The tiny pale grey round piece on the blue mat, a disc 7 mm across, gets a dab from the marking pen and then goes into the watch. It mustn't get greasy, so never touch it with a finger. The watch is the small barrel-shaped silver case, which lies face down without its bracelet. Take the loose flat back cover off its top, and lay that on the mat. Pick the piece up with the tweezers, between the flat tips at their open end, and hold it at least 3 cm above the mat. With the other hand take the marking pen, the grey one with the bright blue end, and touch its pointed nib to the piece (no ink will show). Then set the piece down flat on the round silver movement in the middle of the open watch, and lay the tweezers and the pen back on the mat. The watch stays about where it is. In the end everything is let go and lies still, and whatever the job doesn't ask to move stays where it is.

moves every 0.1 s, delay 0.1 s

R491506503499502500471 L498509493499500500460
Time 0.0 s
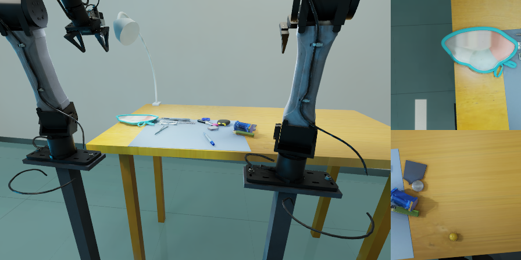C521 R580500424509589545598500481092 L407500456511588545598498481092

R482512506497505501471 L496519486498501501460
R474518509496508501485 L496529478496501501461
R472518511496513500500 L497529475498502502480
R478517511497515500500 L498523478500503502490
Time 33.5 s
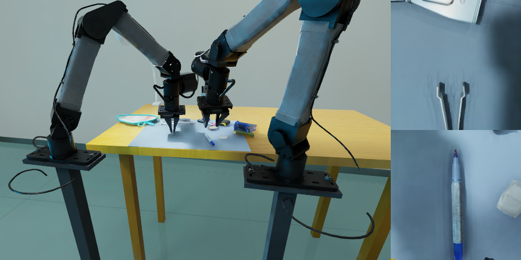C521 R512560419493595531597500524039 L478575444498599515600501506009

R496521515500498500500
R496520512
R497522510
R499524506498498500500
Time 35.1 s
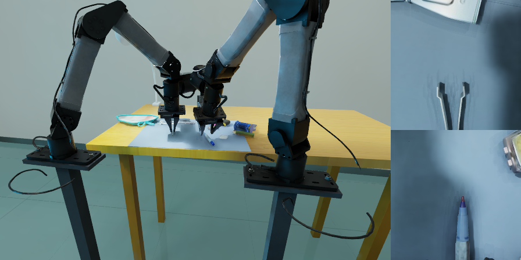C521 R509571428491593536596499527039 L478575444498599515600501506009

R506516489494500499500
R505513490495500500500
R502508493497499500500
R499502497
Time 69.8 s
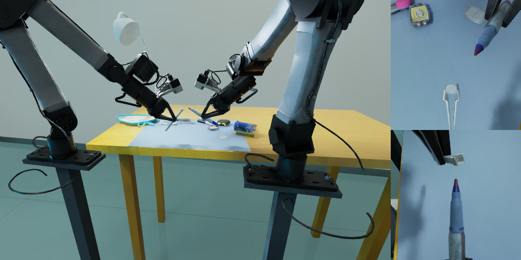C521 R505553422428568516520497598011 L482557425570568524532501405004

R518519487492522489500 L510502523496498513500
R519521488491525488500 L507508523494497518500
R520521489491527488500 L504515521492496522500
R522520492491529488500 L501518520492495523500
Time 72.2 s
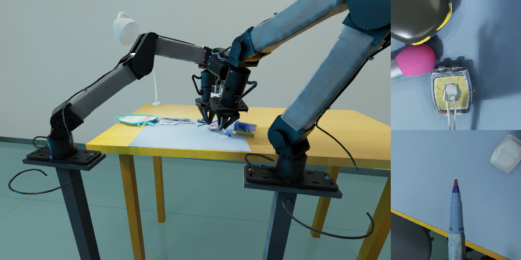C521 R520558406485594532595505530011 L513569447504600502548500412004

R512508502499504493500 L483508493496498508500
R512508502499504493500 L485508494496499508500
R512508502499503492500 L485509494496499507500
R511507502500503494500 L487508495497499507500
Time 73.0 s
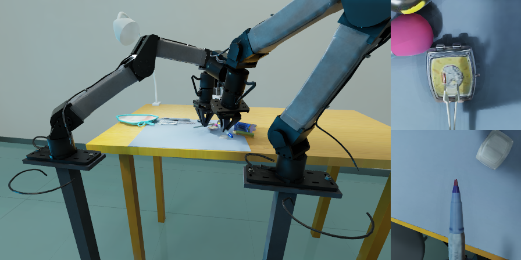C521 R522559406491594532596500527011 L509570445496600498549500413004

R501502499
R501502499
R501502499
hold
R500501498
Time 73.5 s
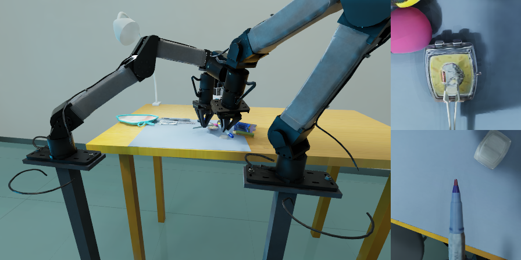C521 R523559406491595532596500527011 L508571445495600498549500413004

R500501498
R500501498
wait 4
L501501501
L501503501
L502504501
L502504501
L503505502
L503506502500500500500
L503506502
L504505502
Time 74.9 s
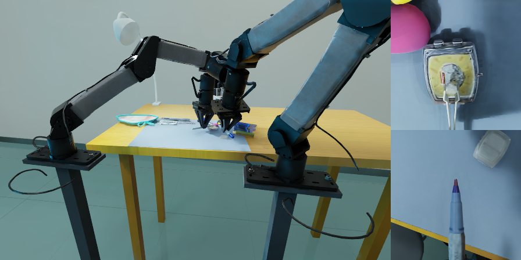C521 R523560406492595531596499527011 L508572444494600497549500413004

L505501502
L505501502
L505501503
L505501503
L505501503
L505501503
L504501502
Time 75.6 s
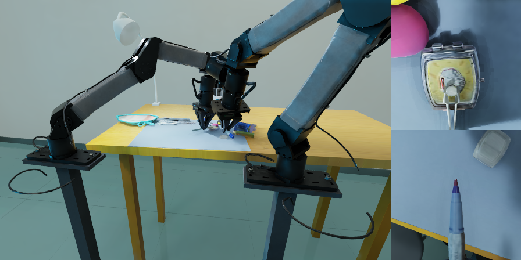C521 R523560406492595531596499527011 L508573445494600497549500413004

L503500502
L502500501
L502500501
hold
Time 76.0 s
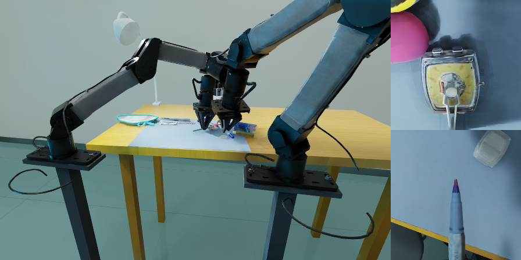C521 R523560406492595531596499527011 L508573445494600497549500413004

hold
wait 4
L501500501500500500506
L500500501500500500506
hold
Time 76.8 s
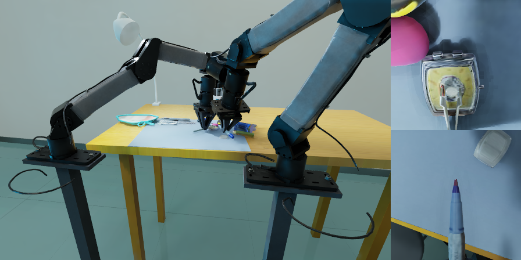C521 R523560406492595531596500527011 L509574445495600497549500413007

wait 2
L500498499
L500496500
L500493500
L498488499
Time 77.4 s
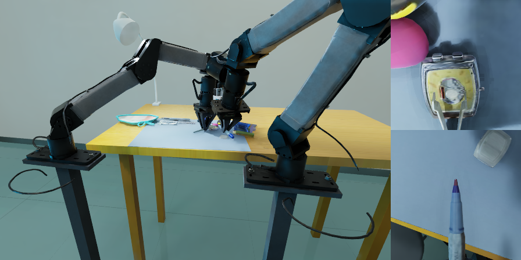C521 R523560406492595531596500527011 L509574445495600497549500413009

L496484497501500499500
L493487496
L493488496
L497483499
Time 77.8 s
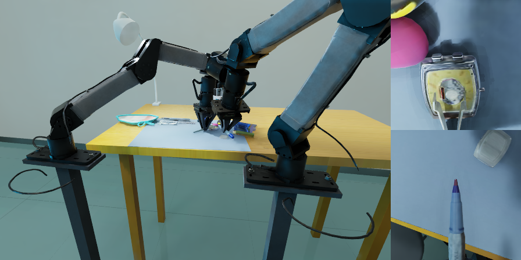C521 R523560406492595531596500527011 L509574445494600497549500413009

L498481500
L498481500
L499481500502500497500
L501481501502500497500
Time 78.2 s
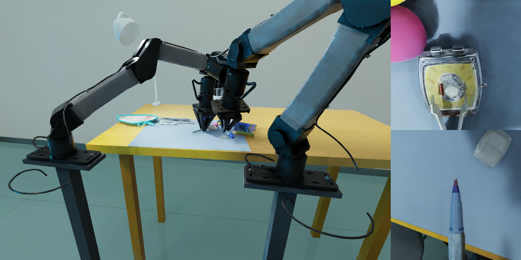C521 R523560406492595531596500527011 L507574444493600497549500413009

L503485502502500497500
L502492502
L501498501
hold
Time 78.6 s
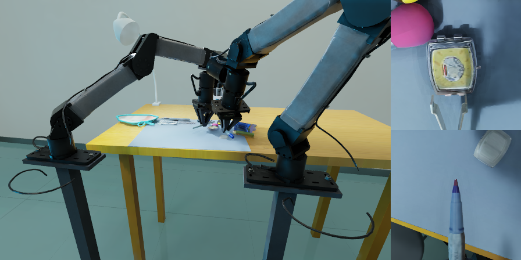C521 R523560406492595531596500527011 L508570445496600498549500413009

hold
L492499500500499500500
L483498500500497500500
L479498498499491501500
L482496502500485500500
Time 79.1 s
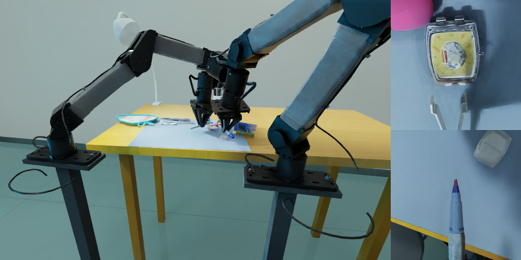C521 R523560406492595531596500527011 L505569443494600497550501414009

L485499505500479499500
L482502504499475501500
L481504502498473501500
L482503501497472501500
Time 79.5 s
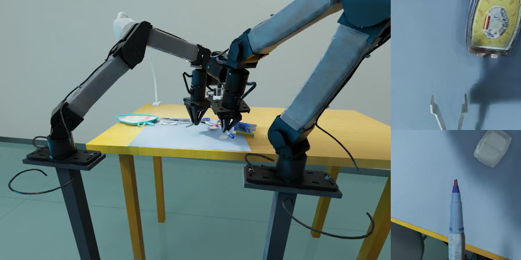C521 R523560406492595531596500527011 L499568444494600497565502424009

R497502504 L482502500497472500500
R495503508 L483502499497472500500
R492505513 L483502497496471500500
R488506518 L484503497495471499500
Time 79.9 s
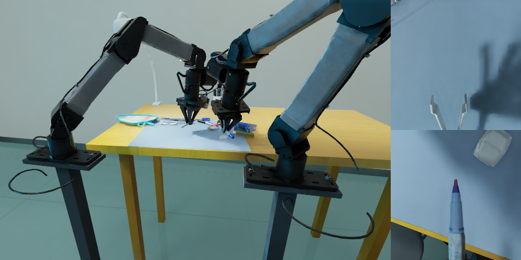C521 R523561406493595530596499527011 L493568445492600495583504444009

R483504525 L484503496495471499500
R479500532504500503500 L484504496495472499500
R475499538506500504500 L485504496495473499500
R473500541506499504500 L486504496495474498500
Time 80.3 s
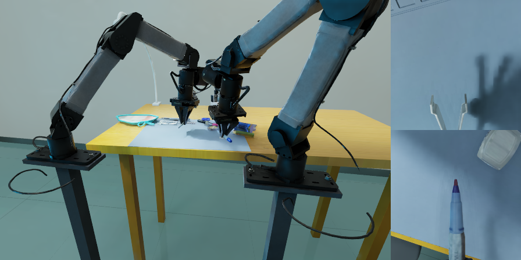C521 R521565409496596526596497526011 L488568445493599492595504468009

R474503540506499504500 L487505496495475498500
R475504540506499504500 L487505496495476498500
R476505537506499504500 L486507496495478498500
R478505534506498504500 L485510496495481498500
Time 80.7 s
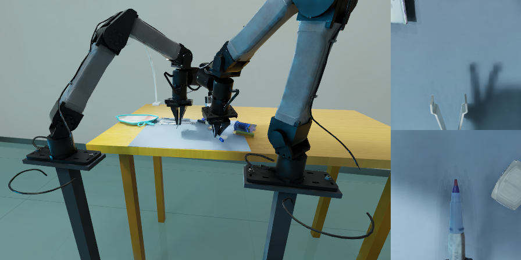C521 R516568416496596527597497526011 L483568445496599489600503491009

R481502528505498504500 L489509496495486498500
R484502524505498504500 L493511497496491498500
R486502522505499503500 L496513496497495498500
R487503521505499503500 L495514495497497498500
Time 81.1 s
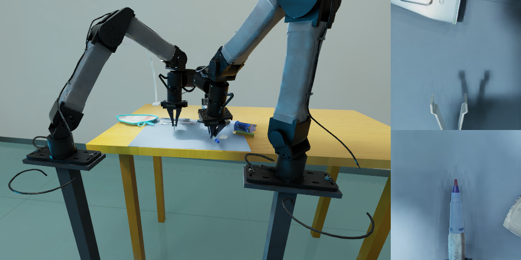C521 R514571420495596527596498526011 L479570445498599487600503503009

R488502519504499503500 L495512496497498498500
R489502518504499503500 L497509497497498498500
R489503517504499503500 L499506498497498498500
R490504516504499502500 L499506497497499498500
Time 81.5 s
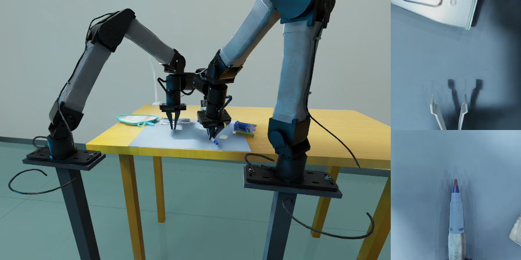C521 R513573422494596528597498526011 L478573445498599487600502504009

R491504515504499502500 L498507496497499499500
R492505513504499502500 L498508495497499499500
R492504512503499502500 L497508495496499499500
R494503510503499501500 L497507495496499500500
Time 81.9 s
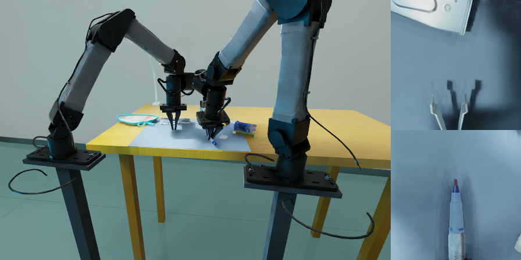C521 R512574423493595529597499526011 L479573445499599488600501504009

R495503509 L497506495496499500500
R495503509 L497506495496499500500
R495503509 L497506495496499500500
R495503508 L497506495496499500500
R496502507 L497505496
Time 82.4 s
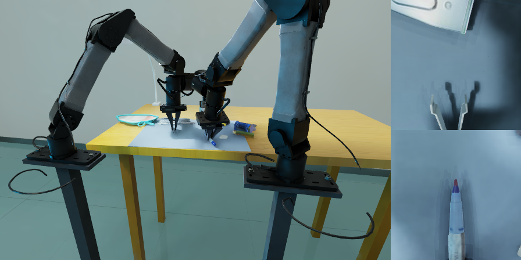C521 R511575424493595530597499526011 L479574445500599487600501505009

R497500506 L498504497
R498500505 L499503498
R498500505 L499503499
R498500504 L500503500
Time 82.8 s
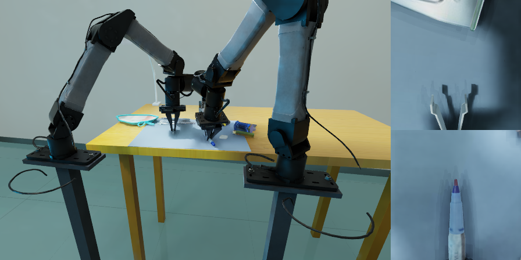C521 R511575424492595530596499527011 L478574444500599485600501506009

R499500504 L499503500
R499500503 L499503500
R499500502 L499503500
L499502500
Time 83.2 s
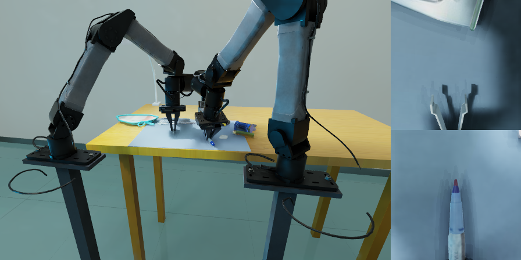C521 R510575425492595531596499527011 L478574444500599485600500506009

L499502500
L499502500
L499502500
L499502500
L500502499
L500502499
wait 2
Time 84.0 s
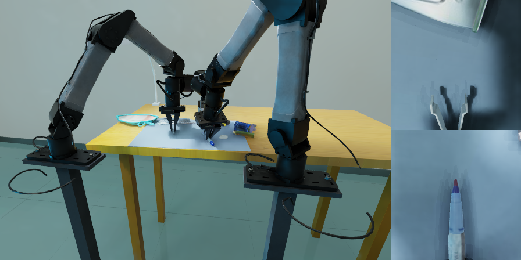C521 R510575425492595531596500527011 L478575444500599485600501506009

hold
hold
R501500500500500500522 L500501500
R502500500500500500522
R501499500500500500513 L500502500500500500519
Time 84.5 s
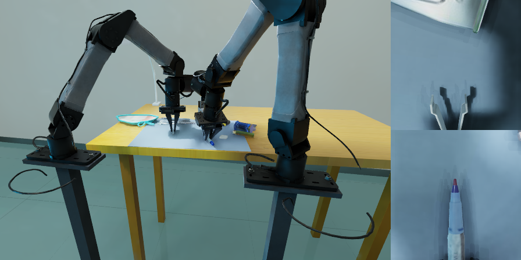C521 R510575425492595531596499527025 L478575444500599484600501506009

L500501500501500500519
L500501500501500500510
hold
hold
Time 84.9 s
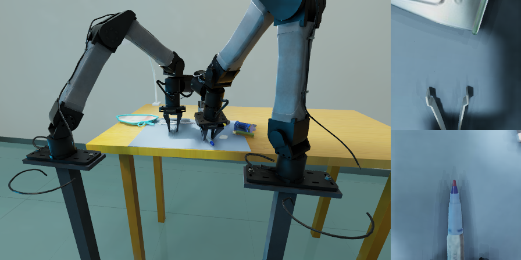C521 R510575426492595531596499527032 L478575444500599485600501506027

hold
R501491499 L500493500
R500482499 L500485500
R501471499501501501500 L499475498
R500460498503503501500 L498465496502500500500
R501452496506508502500 L496452489508500500500
R503449494508513502500 L494440484513500500500
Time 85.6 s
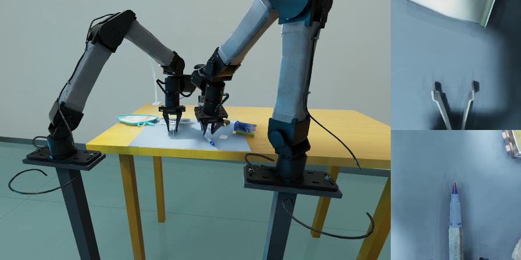C521 R510568426491594533597500526032 L477574443499599484600502506028

R506455491508515501500 L492438480515500499500
R507461490507515500500 L488447478514500501500
R508475493504512499500 L485468486509498503500
R507485495502508498500 L486483493506498504500
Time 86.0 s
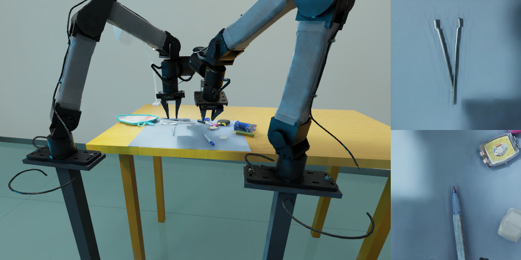C521 R510556425492591541599501516032 L478559438503600496600497504028

R506491497501505498500 L489489498504498504500
R504492497501504499500 L490489498503498503500
R502491498502503499500 L492488498503499502500
R502491499502502500500 L493488498503499502500
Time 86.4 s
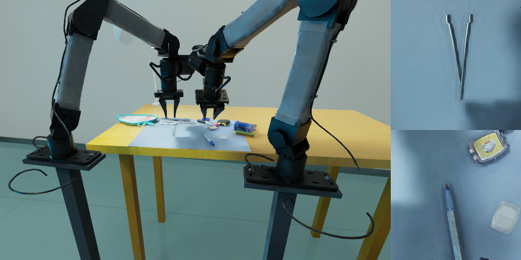C521 R511555425496591541599500511032 L477558437500600498600500505028

R501492499 L494488498
R501494499 L496490498
R501496500 L498494499
hold
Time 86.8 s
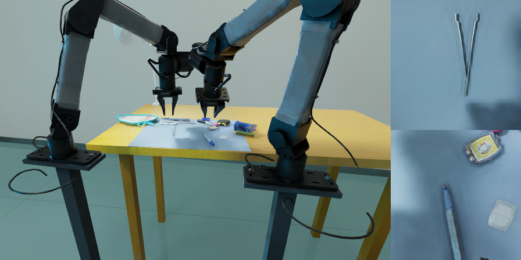C521 R511553424496590543600499510032 L475555437499600500600501506028

hold
hold
L502501500
L502501500
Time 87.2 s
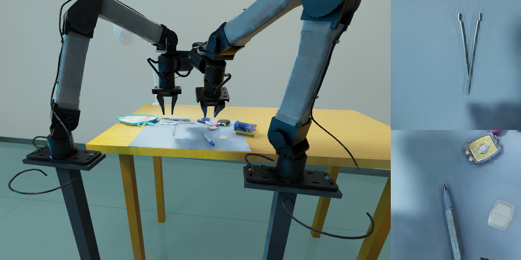C521 R512553424497590543600499510032 L475555437499600500600501506028

hold
hold
hold
hold
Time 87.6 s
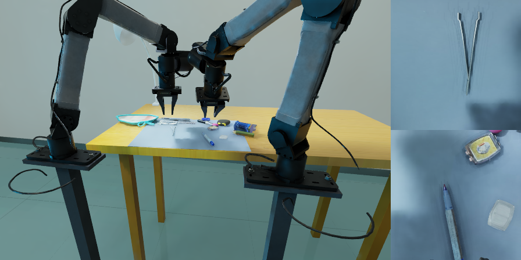C521 R512553424496590543600499510032 L475555437499600500600501506028

hold
hold
hold
hold
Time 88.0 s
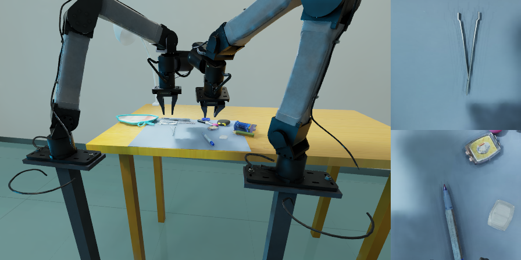C521 R512553424496590543600499510032 L475555437499600500600501506028

hold
hold
hold
hold
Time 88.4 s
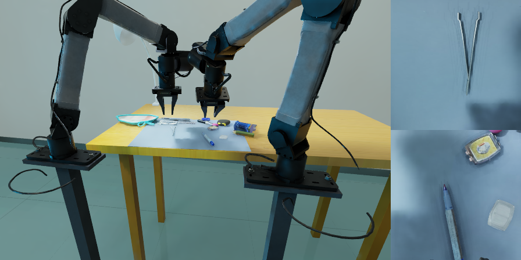C521 R512553424496590543600499510032 L475555437499600500600501506028

done
